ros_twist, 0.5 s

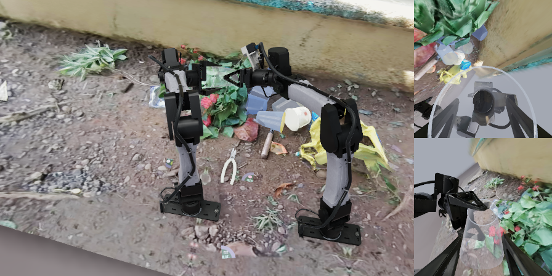R 393 162 270, 21 94 -26, 81 -31 -50, 64. L 397 207 257, 50 -84 -21, 56 12 82, 76. Camera -579 71 1094, 63 11 -77, 18 -98 0

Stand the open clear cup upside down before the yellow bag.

right_twist: {linear: {x: 0.000, y: 0.001, z: 0.001}, angular: {x: 0.00, y: 0.00, z: 0.00}}
right_gripper: {position: 0.062}
left_twist: {linear: {x: -0.002, y: -0.002, z: -0.001}, angular: {x: 0.01, y: 0.02, z: 0.00}}
left_gripper: {position: 0.092}
